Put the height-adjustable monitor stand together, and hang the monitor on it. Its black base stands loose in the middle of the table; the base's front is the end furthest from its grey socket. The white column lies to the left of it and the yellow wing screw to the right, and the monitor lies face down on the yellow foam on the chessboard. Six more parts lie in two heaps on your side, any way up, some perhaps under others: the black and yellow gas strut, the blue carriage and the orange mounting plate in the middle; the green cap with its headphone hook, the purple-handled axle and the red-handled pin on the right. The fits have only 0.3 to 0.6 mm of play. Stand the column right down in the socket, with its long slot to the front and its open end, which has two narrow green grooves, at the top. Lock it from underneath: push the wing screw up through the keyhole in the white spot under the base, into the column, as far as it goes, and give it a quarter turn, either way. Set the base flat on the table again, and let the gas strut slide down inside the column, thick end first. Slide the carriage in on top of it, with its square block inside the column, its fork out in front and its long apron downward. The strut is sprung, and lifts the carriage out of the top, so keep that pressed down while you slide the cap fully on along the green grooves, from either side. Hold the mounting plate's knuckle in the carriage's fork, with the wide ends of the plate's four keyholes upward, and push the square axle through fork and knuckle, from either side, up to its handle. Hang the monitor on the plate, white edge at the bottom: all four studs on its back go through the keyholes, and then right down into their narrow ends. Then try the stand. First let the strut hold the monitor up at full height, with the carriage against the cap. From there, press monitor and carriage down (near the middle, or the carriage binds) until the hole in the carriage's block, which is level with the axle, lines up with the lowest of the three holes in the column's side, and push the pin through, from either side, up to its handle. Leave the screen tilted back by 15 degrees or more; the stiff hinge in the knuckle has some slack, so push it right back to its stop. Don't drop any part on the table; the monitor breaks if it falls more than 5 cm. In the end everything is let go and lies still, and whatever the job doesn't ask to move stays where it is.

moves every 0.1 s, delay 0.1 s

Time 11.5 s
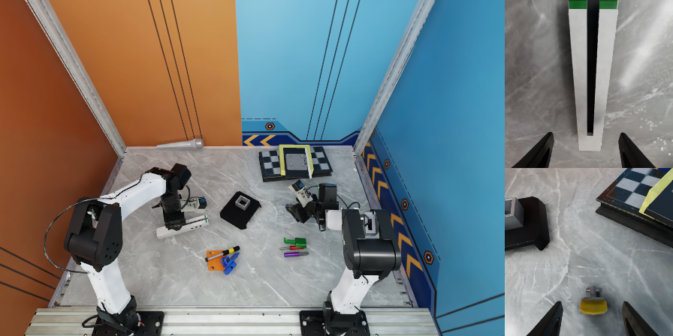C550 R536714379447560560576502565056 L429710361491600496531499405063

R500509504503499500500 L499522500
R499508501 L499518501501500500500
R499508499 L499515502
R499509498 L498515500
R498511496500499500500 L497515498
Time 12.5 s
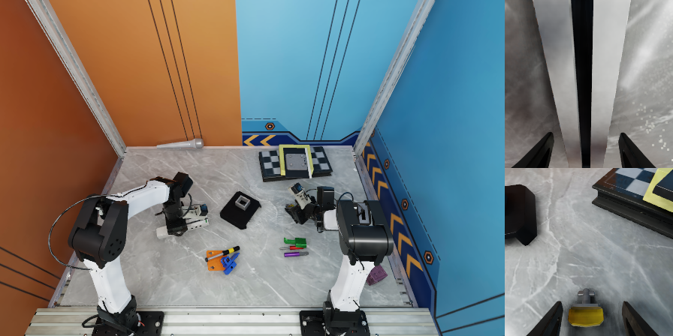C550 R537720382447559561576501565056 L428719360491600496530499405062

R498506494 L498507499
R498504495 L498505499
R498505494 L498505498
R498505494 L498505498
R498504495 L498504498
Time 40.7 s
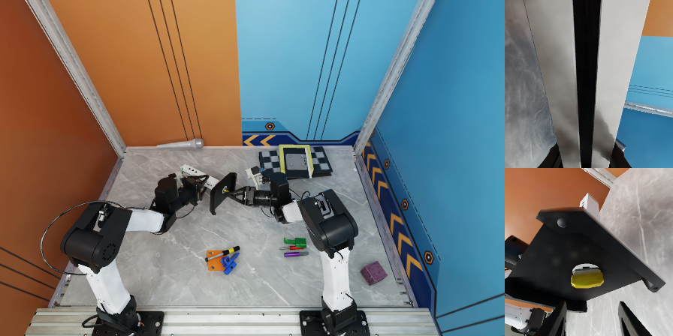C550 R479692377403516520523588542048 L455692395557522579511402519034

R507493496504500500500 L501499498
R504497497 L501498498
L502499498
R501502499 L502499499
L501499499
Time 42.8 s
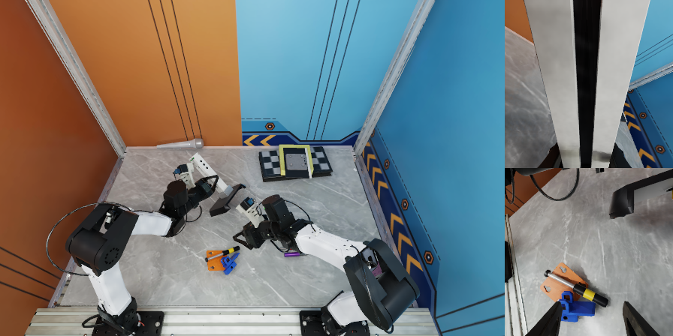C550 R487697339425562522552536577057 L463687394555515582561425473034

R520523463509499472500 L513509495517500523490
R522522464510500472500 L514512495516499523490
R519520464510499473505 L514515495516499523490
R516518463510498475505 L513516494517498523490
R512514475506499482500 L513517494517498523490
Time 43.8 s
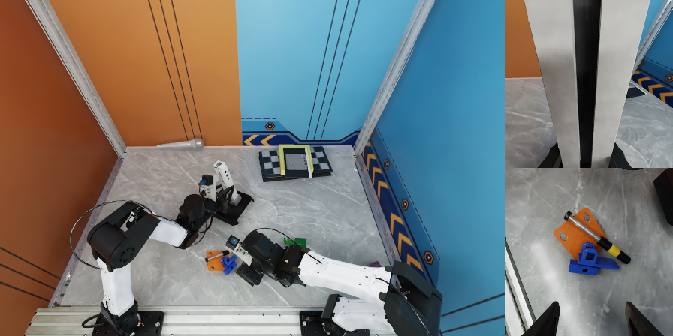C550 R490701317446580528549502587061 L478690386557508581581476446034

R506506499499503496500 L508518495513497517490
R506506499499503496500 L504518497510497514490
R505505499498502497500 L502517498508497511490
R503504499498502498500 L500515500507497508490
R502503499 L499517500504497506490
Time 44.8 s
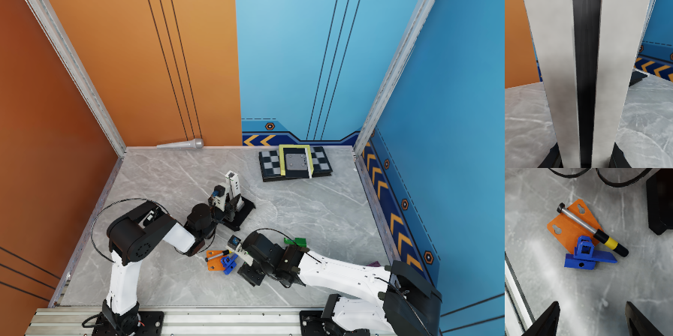C550 R491703317450582529552501586061 L482696384558507581581495442034

L498519500502498505490
L498519500501498505490
L498520500501498506490
L498520500500498506490
L498519500500498506490
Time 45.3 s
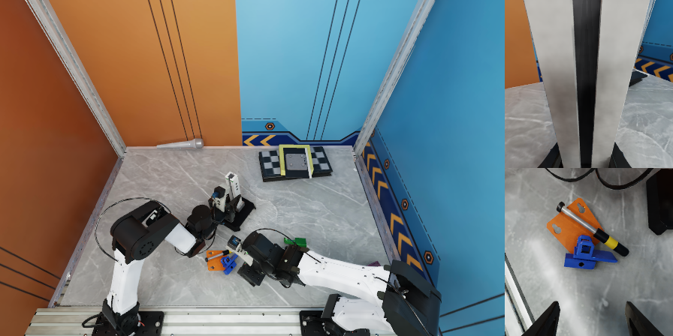C550 R491703317450582529552501586061 L483697384558506581581495442034

L498519500500498506490
L498519500500498506490
L498519500500498506490
L497518501499497506490
L496517502498497505490
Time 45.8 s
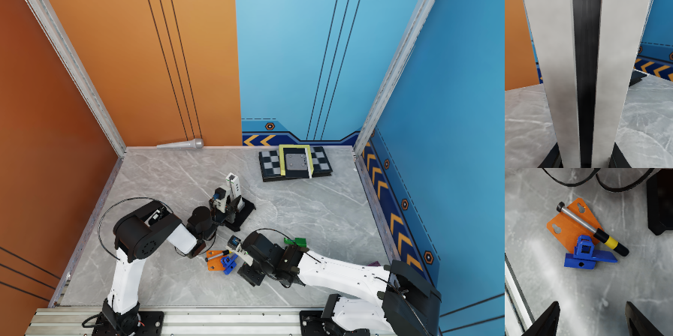C550 R491703317450582529552501586061 L483698383558504581581497442034

L496517502497498505490
L497517501496498505490
L498517501496499506490
L498517500496499506490
L498517501496499505490
L498517500496499505490
L498516500496499505490
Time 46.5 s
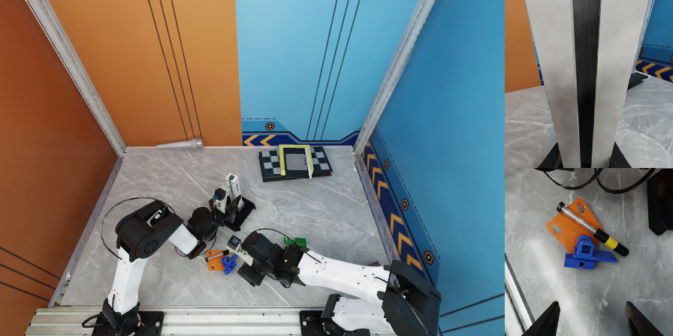C550 R491703317450582529552501586061 L483698383557503582582497443034

L498515499496499505490
L498515499496500505490
L499514498496500504490
L499514498496501504490
L499514498496500504490
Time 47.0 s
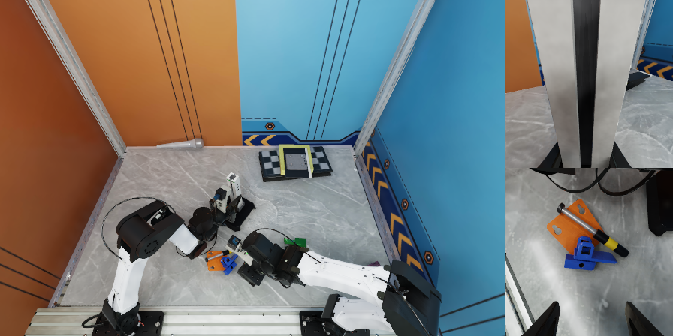C550 R491703318450582529552501586061 L483698384557503582583498444034

L499513498496500504490
L499513498496501503490
L499513498496501503490
L499513498496500503490
R509490497501494494496 L499513498496500503522
R517480494501489487500 L498513498496500503522
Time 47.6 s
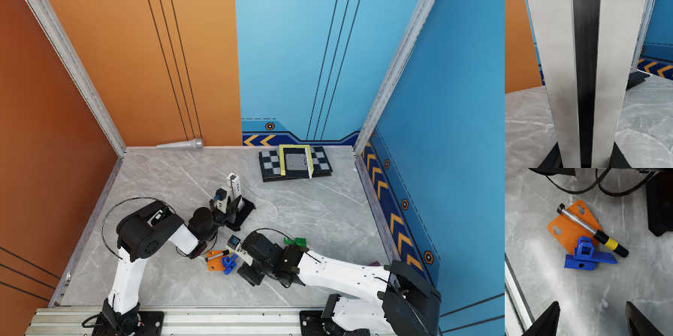C550 R491703318450582529551501586061 L483698384556504583583500444037

R525471491501485482493 L494504489495501502516
R533471486501483478495 L491482481499502497500
R541475483500482475492 L491467475501505496500
R546479482499481473494 L496454474503508495500
R548478482499481472493 L503456476503514496500
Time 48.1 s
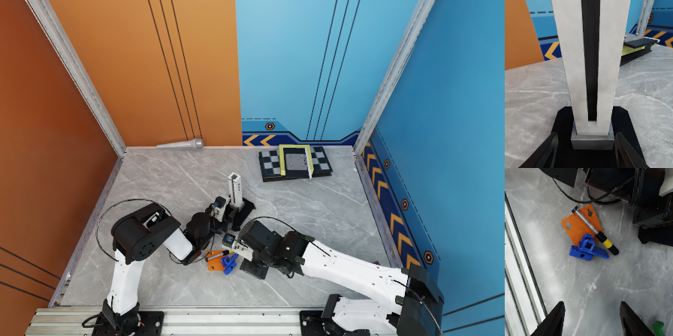C550 R495688316458587524534491594050 L477707377555520581582504444055

R548478482499481472495 L506467477500520499500
R544476484499482473493 L507479477498523503500
R540476486500483474495 L508485475496526505500
R529487491499489481500 L511486472496527505500
R519497493499494488500 L511486470495528505500
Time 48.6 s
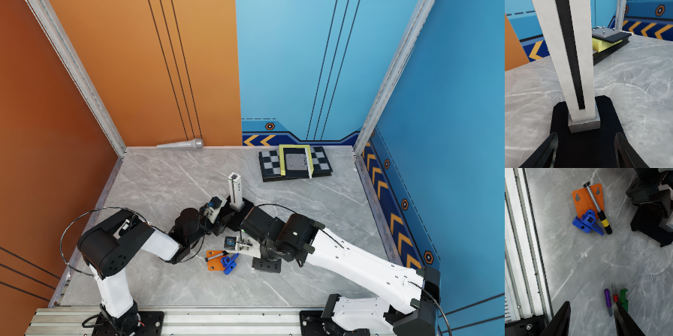C550 R503675314472594521513482597041 L475703371565528570572507431055

R515506494498498492500 L510487469495528506500
R512507495498499494500 L509486469495528506500
R511506495498499495500 L510483471495528505500
R510506495498499495500 L510481473496527505500
R510506495498499495500 L510480472496527505500
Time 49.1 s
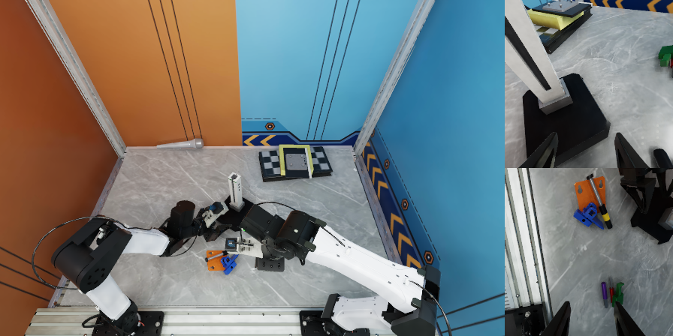C550 R505673313477595521508481598041 L475706361577548543545507411055

R510506495498499495500 L508481471495527505500
R509505496498500495500 L506483470494527506495
R507505497499500496500 L504484469494527506495
R505504498 L504483468494527506500
R503503499 L504483468494526506500
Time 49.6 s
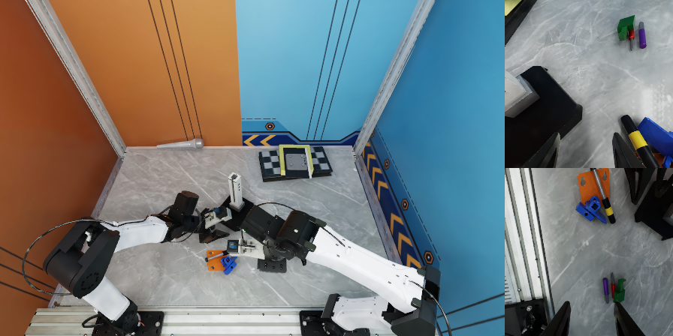C550 R507674312480596519507482598041 L476707352577563514516503401050

R501502499 L503484468493526506500
L502488467491526507500
L501491467490525507500
L501491466490524507500
L503489467490524507500
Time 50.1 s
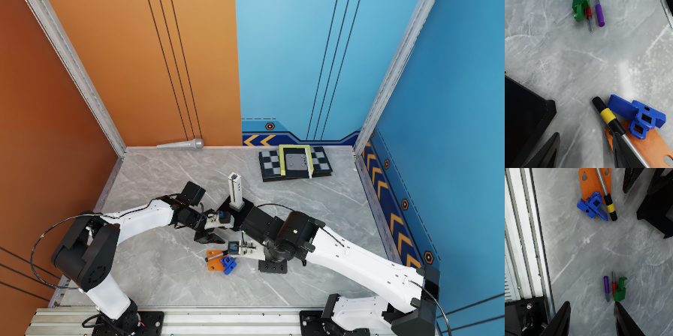C550 R508674312481596519506482598041 L474706346568573491490497401050

L503488469490523507500
L504488473491522507500
L504490476492520508500
L504490477493519508500
L504491480494516507500
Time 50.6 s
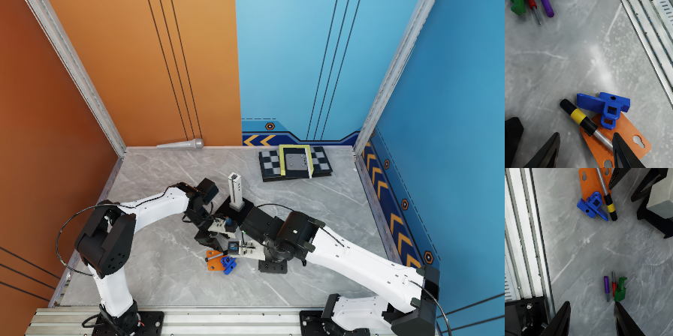C550 R508674312481596519506482598041 L476706337549579464460483410050

L502491483495513505500
L502491485495510505495
L503491486495509505495
L505491486495509505500
L505491487495508504500
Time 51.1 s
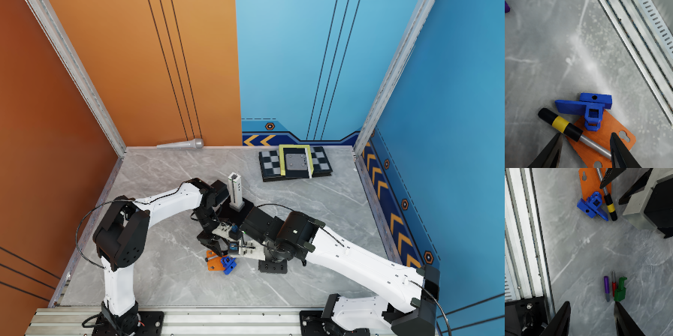C550 R508674312481596519506482598041 L476706332533581452446475420046

L504491490496504502500
L503490493
L503490496
L505490497
L506490498
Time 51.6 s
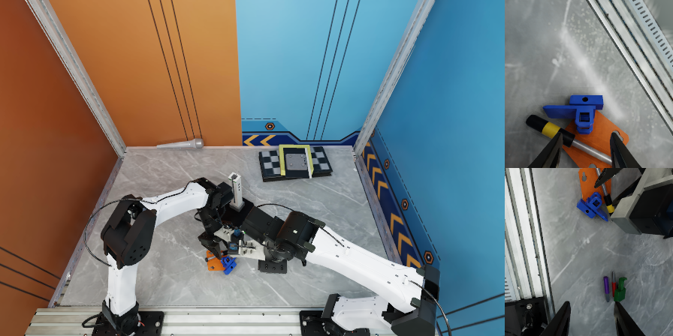C550 R508674312481596519506482598041 L476707329527581448442471424046

L506490498499498498500
L506490498499498498500
L506491498
L505492498499498499500
L504494499
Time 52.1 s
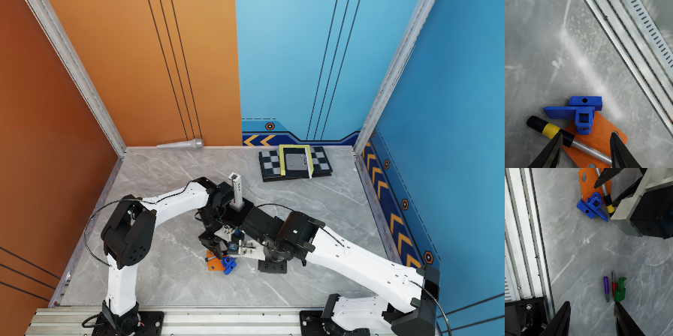C550 R508674312481596519506482598041 L476706329526581448442470424046

L503495499
L502496500
L501497500
L501497500
L500498501
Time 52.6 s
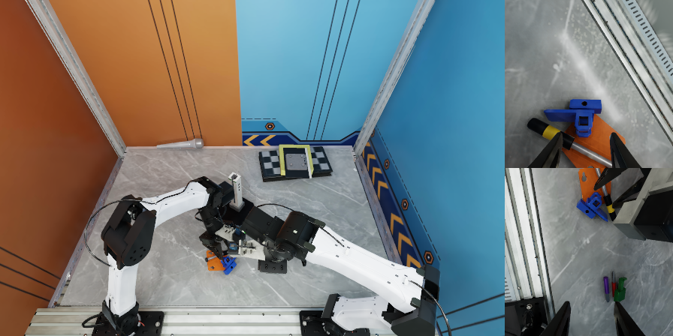C550 R508674312481596519506482598041 L477705329528580447443469424046

L500498501
hold
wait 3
L502508501501501498500
L504515502503502498500
L504515502503502498500
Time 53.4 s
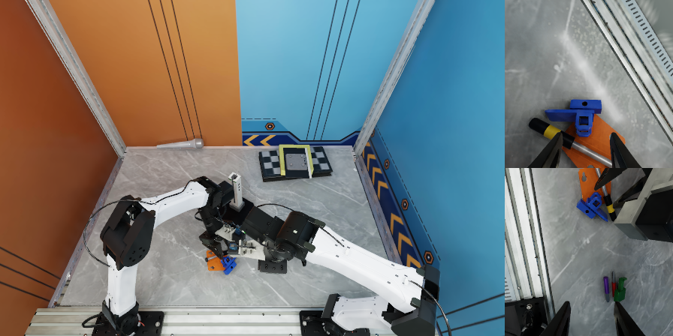C550 R508674312481596519506482598041 L477704329528580447443470424046

L502520499
L499522497500501500500
L498521496
L498520497
L499519497
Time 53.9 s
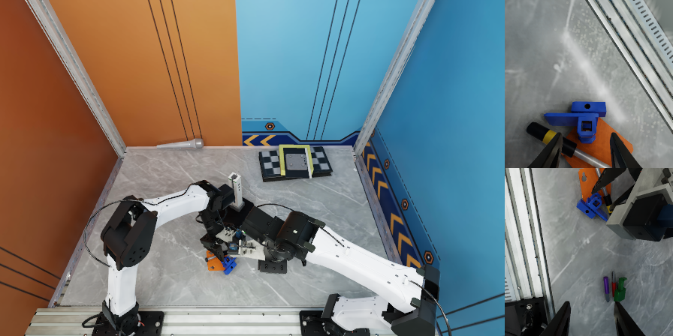C550 R508674312481596519506482598040 L478708329529581449442472424046

L498520496
L498519496
L498518496
L498518496499501501500
L498516497
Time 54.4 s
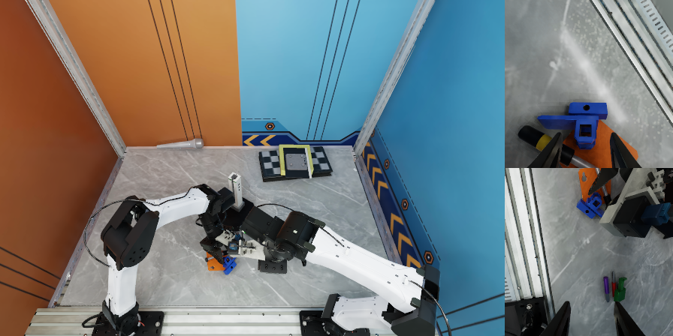C550 R508674312481596519506482598040 L477711327529581449441473424046

L499514498
L498513498
L498513497
L498513497
L498513497
L498512498
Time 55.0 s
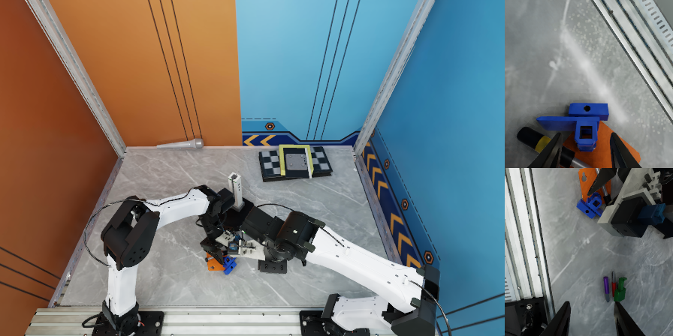C550 R508674312481596519506482598040 L477712327529581449441473424046

L498510498
L499507499
L499503499
hold
hold
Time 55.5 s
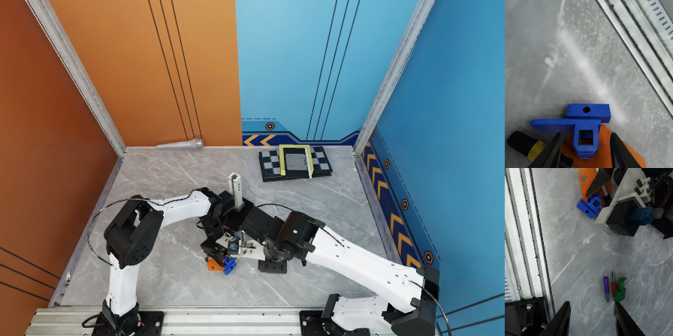C550 R508674312481596519506482598040 L477715327528581448441471424046

L499500500500500500463
L500500500500500500463
L500500500500500500482
L499500500500500500488
L499500500500500500488
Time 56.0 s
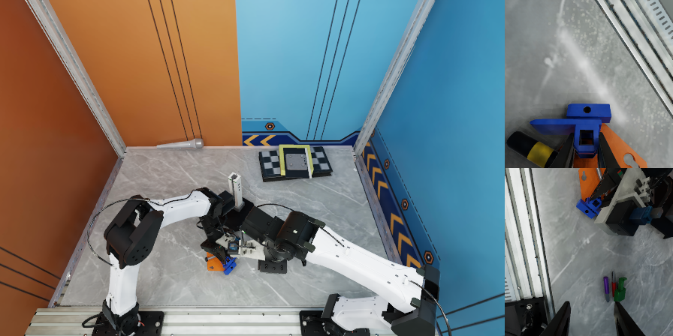C550 R508674312481596519506482598040 L477715327528581448441472424021

L499500500500500500488
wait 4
L498486498498499501490
L496472497497499501490
R499499501500499501500 L495462508497495497490
R498499501501498501500 L496454521500492491490
R498499502501497501500 L497453527501490487490
R489508508501493498500 L495453531502488486490
R480517514500488494500 L496453531502488485490
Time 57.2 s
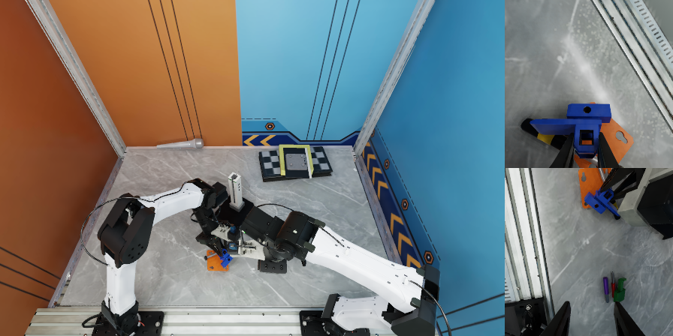C550 R507674312481596519506482598040 L474708331533578448445471422021

R474525519500485491500 L496454531502488485490
R471527521499485491500 L496453533502487484490
R470522522500485492500 L496451533503487484490
R470518523500485493500 L496451533503487484490
R471519522500485492500 L495450533503487484490
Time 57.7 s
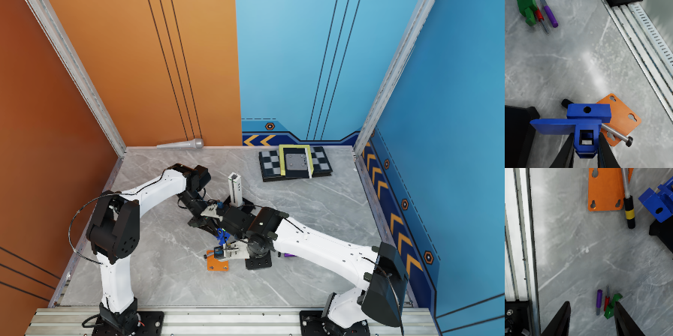C550 R499686317492599513488486598040 L470697346554572457457480412021

R474522521500484491500 L495449533503487484490
R475522520499484491500 L494450533502487484490
R475523520499485490500 L494451533502487485490
R474523520498485490500 L493454534502487485490
R476523519498486490500 L493457534501487486490
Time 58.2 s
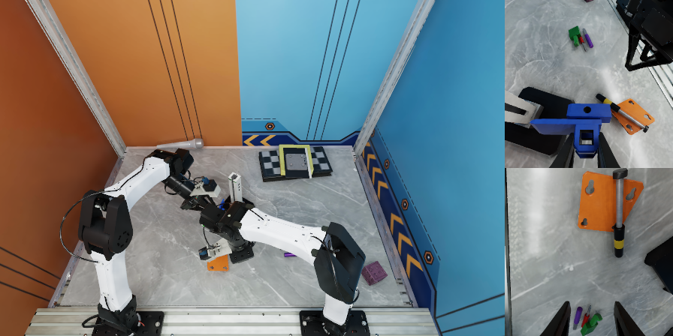C550 R488696325501599510471491595040 L466683360571564471470490405021

R476524517498486489500 L492460534500487486490
R477524516498486489500 L492462534499487486490
R479523514497487489500 L493466532499487487490
R488517509497490491500 L496472524499490489490
R498509503498493493500 L497474522500492490490
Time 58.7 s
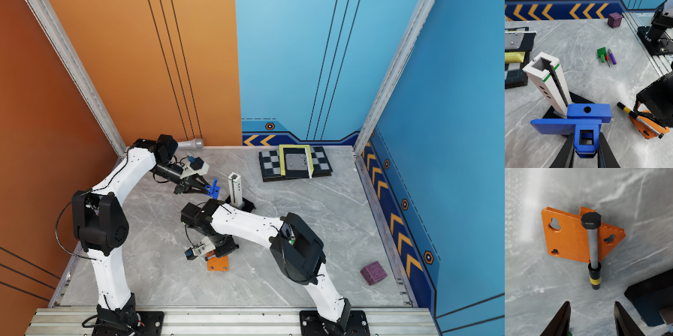C550 R476706333509599510457495590040 L461672372582555485485496401021

R505502499498495494500 L498475522501493491490
R505499498498497495500 L497476522502493491490
R504499499498498496500 L497478520501494492490
R504500499498498496500 L498480517502495493490
R505502498498498496500 L499480516502496493490
